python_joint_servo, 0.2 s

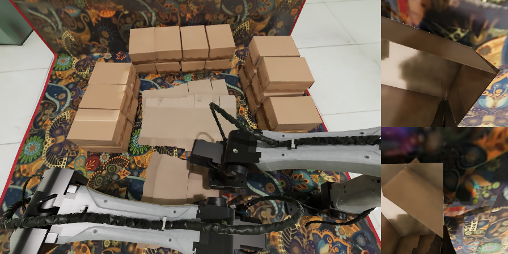R joints 76 103 69 -58 -10 79, 46 -94 59, -18 1 -98, -6 -100 0, 2. L joints -97 130 110 -73 -1 -23, -52 -23 61, 2 5 -100, -96 -28 -3, 2. Camera -33 1 617, 45 1 -89, 1 -100 -1
right.servo_j([1.329, 1.797, 1.205, -1.012, -0.177, 1.383])
right.gripper.move(0.002)
left.servo_j([-1.696, 2.264, 1.913, -1.275, -0.011, -0.407])
left.gripper.move(0.002)

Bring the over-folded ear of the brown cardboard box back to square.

right.servo_j([1.329, 1.799, 1.206, -1.013, -0.177, 1.383])
right.gripper.move(0.000)
left.servo_j([-1.695, 2.272, 1.927, -1.281, -0.004, -0.405])
left.gripper.move(0.000)
